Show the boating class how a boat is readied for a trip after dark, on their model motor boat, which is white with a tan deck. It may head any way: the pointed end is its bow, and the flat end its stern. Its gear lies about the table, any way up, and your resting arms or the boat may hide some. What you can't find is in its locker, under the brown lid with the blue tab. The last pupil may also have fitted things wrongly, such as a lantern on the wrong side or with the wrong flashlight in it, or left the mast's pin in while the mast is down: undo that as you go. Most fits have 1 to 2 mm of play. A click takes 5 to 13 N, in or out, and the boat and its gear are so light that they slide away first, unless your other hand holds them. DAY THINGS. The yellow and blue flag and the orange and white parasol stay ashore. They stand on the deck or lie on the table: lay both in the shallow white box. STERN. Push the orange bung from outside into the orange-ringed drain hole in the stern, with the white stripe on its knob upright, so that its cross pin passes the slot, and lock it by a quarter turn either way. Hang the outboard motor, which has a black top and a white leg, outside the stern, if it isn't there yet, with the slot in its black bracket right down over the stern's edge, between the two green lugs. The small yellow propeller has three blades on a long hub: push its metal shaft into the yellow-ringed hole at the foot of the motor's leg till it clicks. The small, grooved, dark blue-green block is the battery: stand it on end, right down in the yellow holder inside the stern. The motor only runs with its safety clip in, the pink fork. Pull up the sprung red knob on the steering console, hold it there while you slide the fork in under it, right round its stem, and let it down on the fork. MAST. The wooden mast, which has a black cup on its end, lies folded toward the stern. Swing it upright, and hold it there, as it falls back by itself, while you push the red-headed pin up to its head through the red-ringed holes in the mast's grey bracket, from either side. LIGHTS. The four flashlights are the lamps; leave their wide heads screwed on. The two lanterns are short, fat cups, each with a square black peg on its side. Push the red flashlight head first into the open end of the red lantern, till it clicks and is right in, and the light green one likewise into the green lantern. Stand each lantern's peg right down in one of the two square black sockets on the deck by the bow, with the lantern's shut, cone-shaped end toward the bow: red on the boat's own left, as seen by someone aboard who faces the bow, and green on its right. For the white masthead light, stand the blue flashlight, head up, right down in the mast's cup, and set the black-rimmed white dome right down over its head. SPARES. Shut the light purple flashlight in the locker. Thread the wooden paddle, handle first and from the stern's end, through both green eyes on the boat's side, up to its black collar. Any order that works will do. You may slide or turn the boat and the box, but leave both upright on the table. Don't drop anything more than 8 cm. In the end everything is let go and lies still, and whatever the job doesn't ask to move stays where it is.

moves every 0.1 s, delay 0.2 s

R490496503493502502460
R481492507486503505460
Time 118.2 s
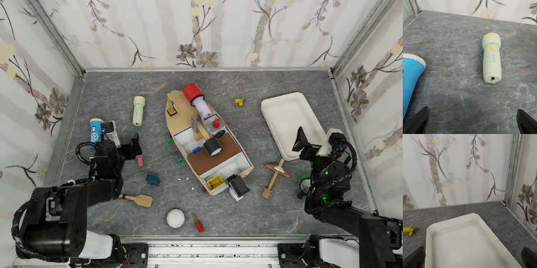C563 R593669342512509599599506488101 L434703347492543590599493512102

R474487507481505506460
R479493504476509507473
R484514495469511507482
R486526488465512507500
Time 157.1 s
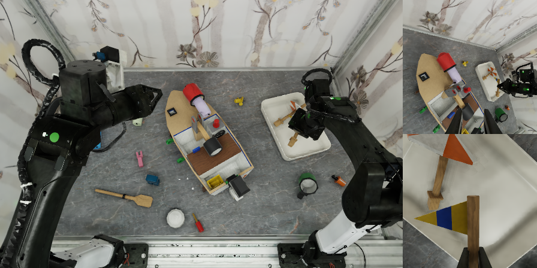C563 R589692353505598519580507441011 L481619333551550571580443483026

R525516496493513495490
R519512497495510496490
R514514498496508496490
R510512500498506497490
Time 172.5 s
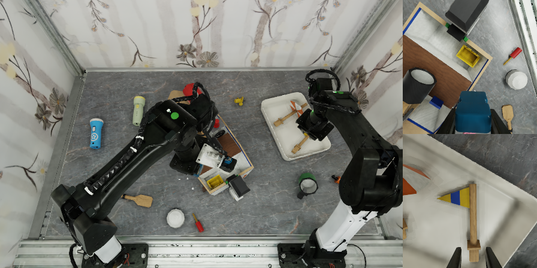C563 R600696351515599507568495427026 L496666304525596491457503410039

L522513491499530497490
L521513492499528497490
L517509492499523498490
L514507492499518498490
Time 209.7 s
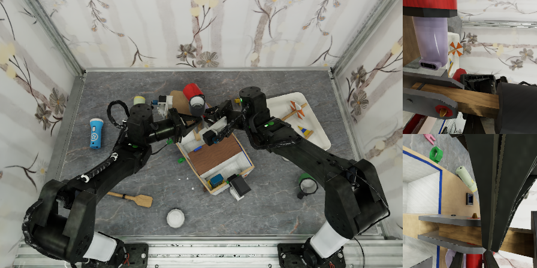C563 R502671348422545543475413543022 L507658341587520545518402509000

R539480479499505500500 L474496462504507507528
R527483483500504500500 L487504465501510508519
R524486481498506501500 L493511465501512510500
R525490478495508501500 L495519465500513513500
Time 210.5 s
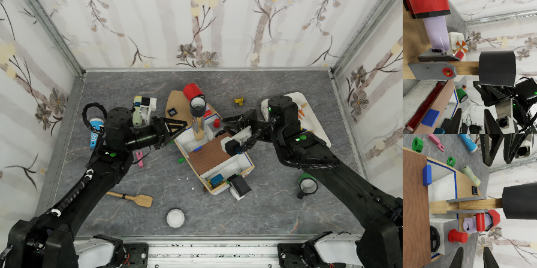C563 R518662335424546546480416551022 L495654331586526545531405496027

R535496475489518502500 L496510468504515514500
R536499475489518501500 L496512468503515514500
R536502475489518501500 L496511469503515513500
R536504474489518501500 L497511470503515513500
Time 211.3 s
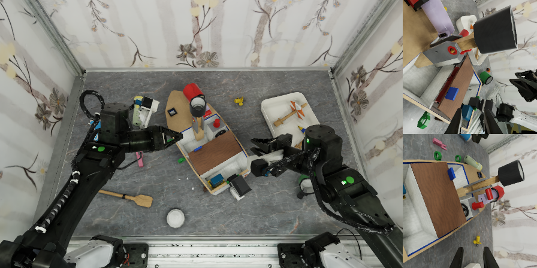C563 R536655315435550557500425566022 L491657321583544534553420473027

R536513473487518500500 L499511475504513514500
R536515472487518500500 L499513476504513514500
R536518471487517500500 L500514477504513515500
R536520471487517500500 L500514479503512514500
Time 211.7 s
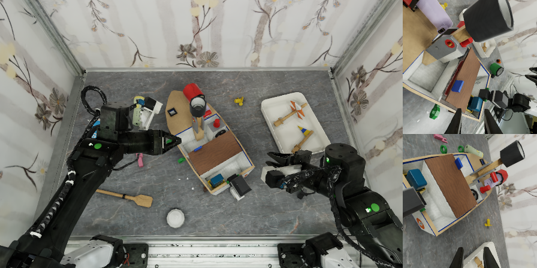C563 R546655305442554561512432572022 L490658318580551531560430461027

R525517481489512500500 L501515480504513516500
R513513490492507500500 L501518482505514518500
R504510497494503500500 L503520484506515521500
R502506500497502500500 L503522486507516522500
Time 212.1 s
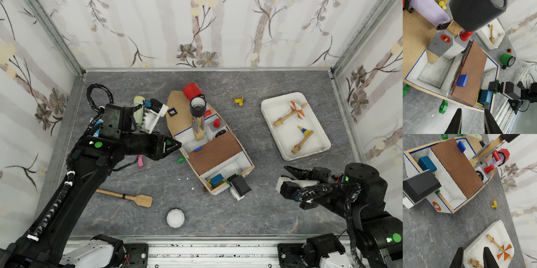C563 R555657297450558564524438575022 L489660316575559529565444448027

R502503502 L503523488507515522500
R502502503 L502523490507515522500
R502502503 L503524493507515522500
R501501503 L504524495507515523500
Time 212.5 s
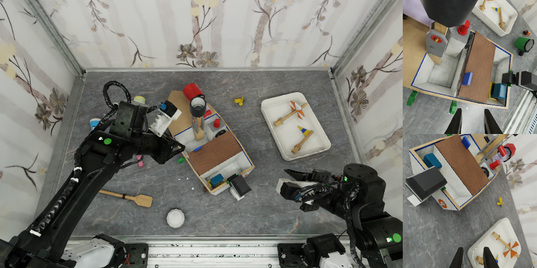C563 R555659296451561562524441577022 L490664315566569529566465434027

R501500503 L506525498508515523500
R501499503 L506524499507514522500
R501498503 L503520497504510517500
R501498503 L501519496501507513500
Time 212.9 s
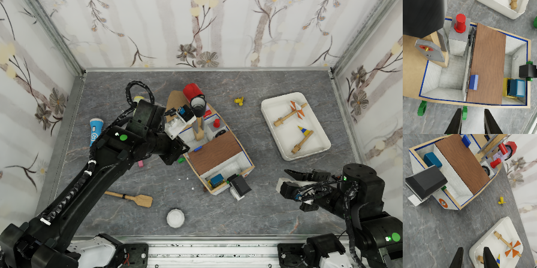C563 R555660296451561562525442577022 L492669318555578530561487422027

R501498503 L500518495499505509500
R500498502 L502518494498505507500
R500498501 L504517494498505506500
L506516494498505505500
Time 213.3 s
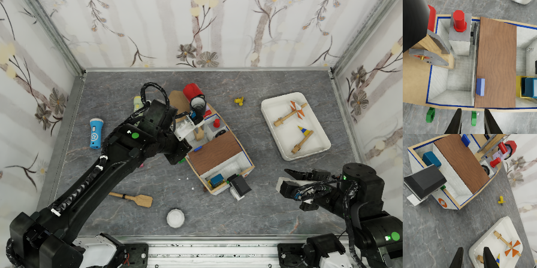C563 R555660296452561562525442577022 L492673320547582532557499418027

L506515494498505505500
L506516494497504504500
L504513493497503503500
L503510491496503502500
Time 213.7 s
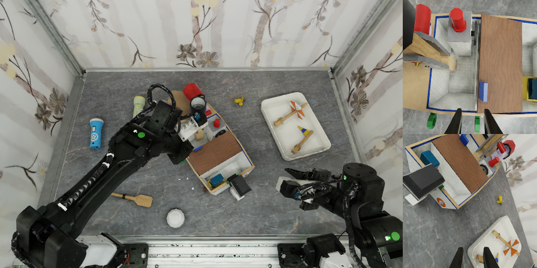C563 R556660297452561563525441577022 L493675322545583533555503417027

L502509490496503502500
L502509489495503502500
L502509489495503502500
L502509489495503502500
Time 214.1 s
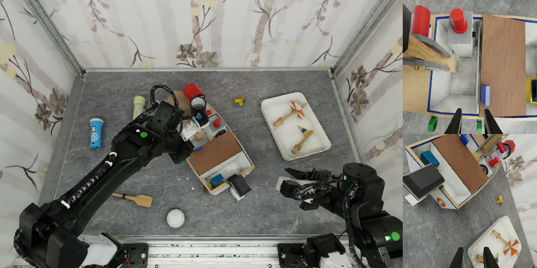C563 R556660297452561563526441577022 L493676322544583534555505417027

L501508489495502501500
L500507491496502501500
L499505493497501501500
L500505494497501500500
L500504495
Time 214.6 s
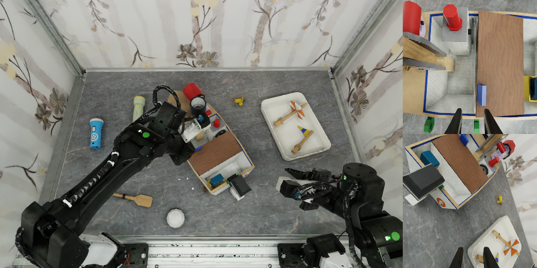C563 R556660297452561563526441577022 L494677321543584532554504416027

L500503496
L499503497
L499503498
hold
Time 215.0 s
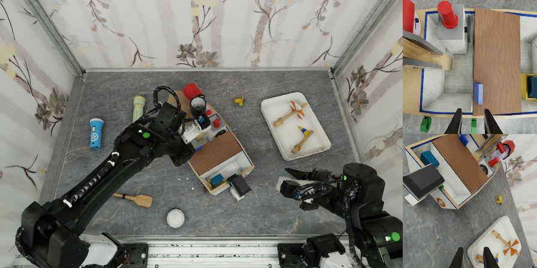C563 R556659297452561563526441576022 L494678320544585530553503415027

hold
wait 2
L504507504
L508512506
L510516507
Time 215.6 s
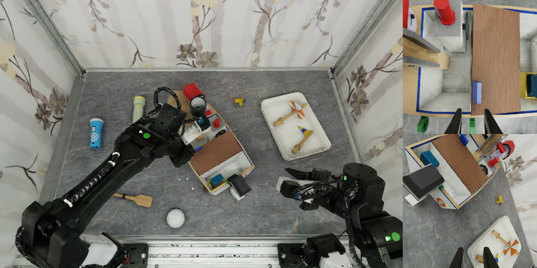C563 R556659297452561563526441576022 L494679319543585529553502415027

L511515508
L509511508
L508508509502498499500
L507507509502498499500
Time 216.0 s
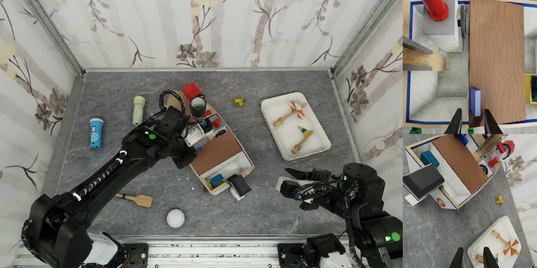C563 R556659297452561563526441576022 L495684320543586527551501414027

L507508508
L506508508
L506509507
L505507507
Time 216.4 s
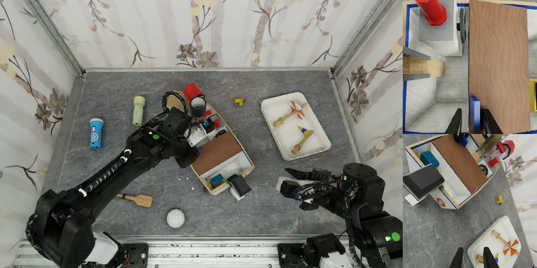C563 R556659297452561563526441576022 L497686321544585528551501414027

L503505506
L502503505
L501502504
L501502504
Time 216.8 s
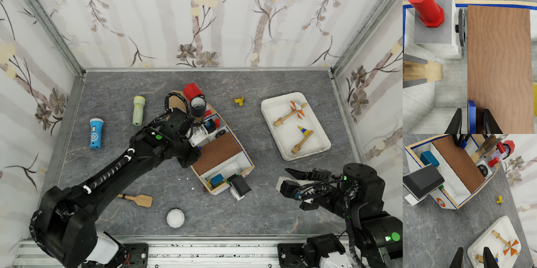C563 R556659297452561563526441576022 L498687322544585528551501414027

L501502504
L500502504
L499502503
L499501502
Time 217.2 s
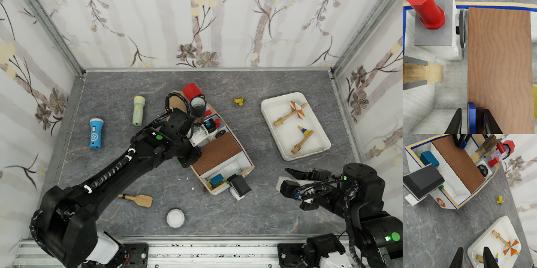C563 R556659297452561563526441576022 L499688322544585528552501414027

hold
hold
hold
L500500500500500500473
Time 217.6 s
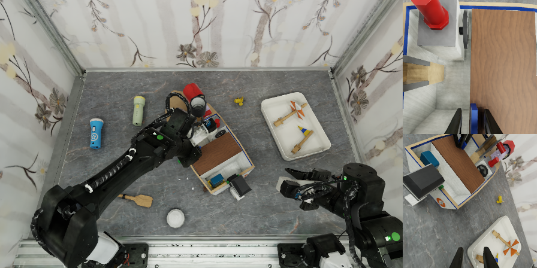C563 R556659297452561563526441576022 L499688323544585530553502415027

L500500500500500500473
L500500500500500500489
L500498500500500499493
L500498500500500499493
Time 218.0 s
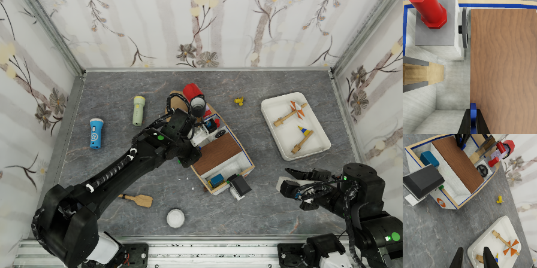C563 R556659297452561563526441576022 L499688323543585529553503415007

L500498500500500499493
L501498500
L501498500
L501498499
L501498499
L501498499
L501498499
L501498500
L501498500
L501498499
L501498499
L501498499
L501498500
L501498499
L501493499507500504493
L502487498514500508493
L501482497521499512493
L502480496524499514493
L502479496525499515493
L502479498526499515493
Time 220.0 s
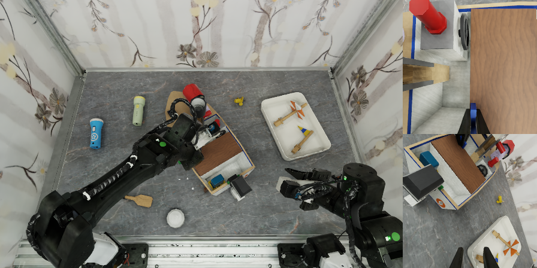C563 R556659297452561563526441576022 L499686322535584542551520417007

L502479498527499515493
L502480498528499516493
L503481497528499516493
L504481497528499516493
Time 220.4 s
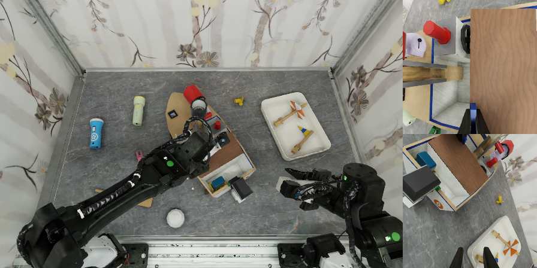C563 R556659297452561563526441576022 L499682320525577558547543423007

L502486500521499511493
L501491503513499507493
L499494505508500504493
L500496505506500503493
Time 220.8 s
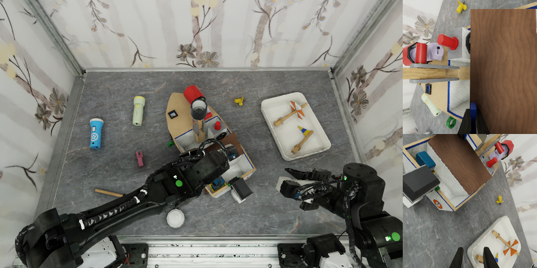C563 R556659297452561563526441576022 L500678319516566574540564434007

L500496505506500502493
L500496505506500502493
L500496505505500502493
L500496505504499502493
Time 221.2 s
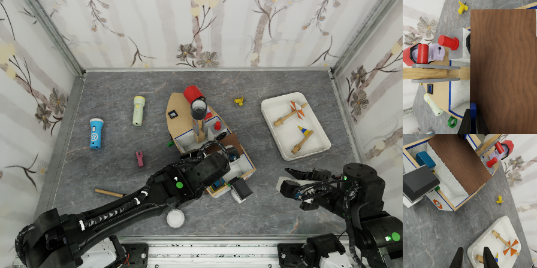C563 R556659297452561563526441576022 L500678319516565575540565435007

L499497505503499501493
L499497504
L499498504
L500498503
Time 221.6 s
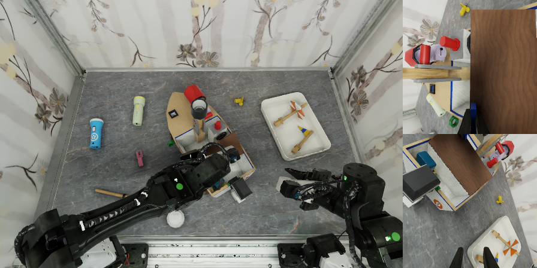C563 R556659297452561563526441576022 L500677319516563576538567436007

L500498503
L500498502
L500499501
L500499501
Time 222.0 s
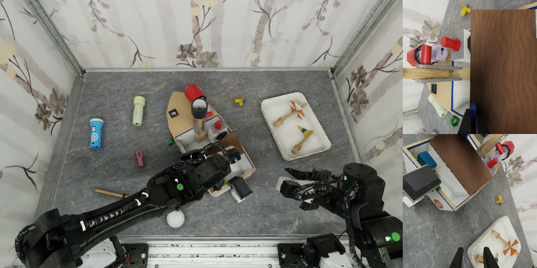C563 R556659297452561563526441576022 L501677319516562577538568437007

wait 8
L500499501500500500540
L500499501500500500540
L500500499499500500540
L498505496497501501521
L498507494496502502514
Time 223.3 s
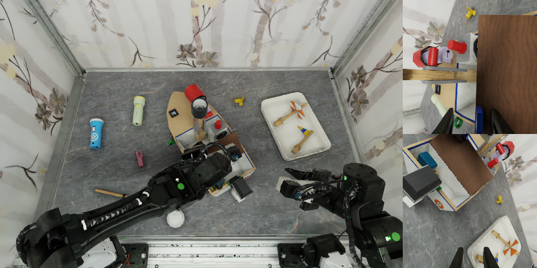C563 R556659297452561563526441576022 L501675321515559579540570440048

L498507494496502502500
L498507495496502502500
L499506495497502501500
L499505496
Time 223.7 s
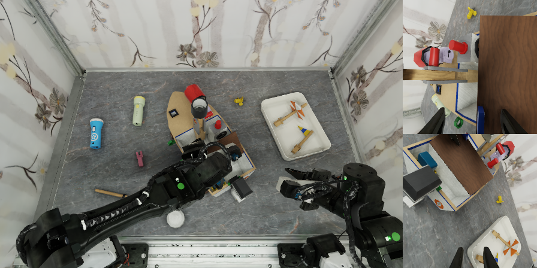C563 R556659297452561563526441576022 L501676321515560579539570440065

L499501496492501497500
L499497496486501493500
L500493496481500489500
L503490495479500486500
